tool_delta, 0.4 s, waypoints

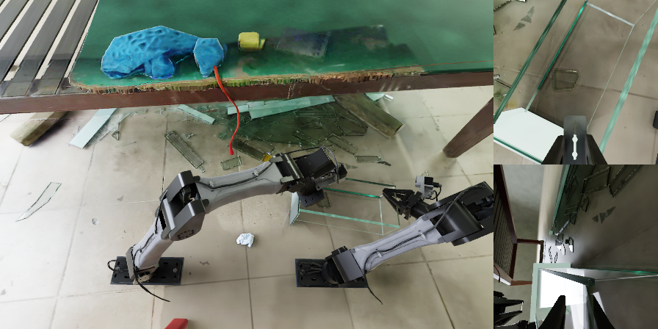R 471 793 331, -63 34 70, 39 92 -8, 23. L 208 727 303, 50 86 12, 29 -4 -96, 21. Camera 898, 0 87 49, 100 0 0

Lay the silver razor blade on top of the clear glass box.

R500505500498499495488 L530494529509505494496
